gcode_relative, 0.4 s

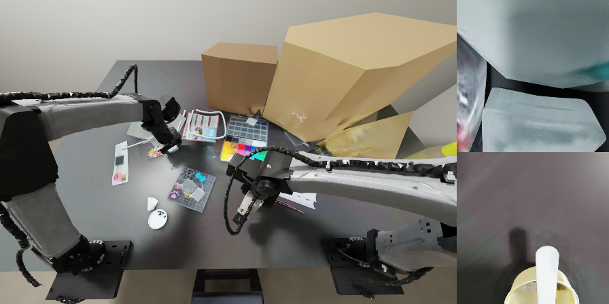R 161 -97 32, 0 -1 -100, 64 77 -1, 8. L 366 230 14, 2 -1 -100, 64 -77 2, 45. Camera 51 3 541, 50 -1 -87, -1 -100 1

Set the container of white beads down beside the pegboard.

T1 G91 G1 X-0.4 Y-0.3 Z0.2 A-0.1 B0.1 C0.2 S21.8
T2 G91 G1 X-5.8 Y0.6 Z8.2 A0.4 B1.1 C0.4 S39.9
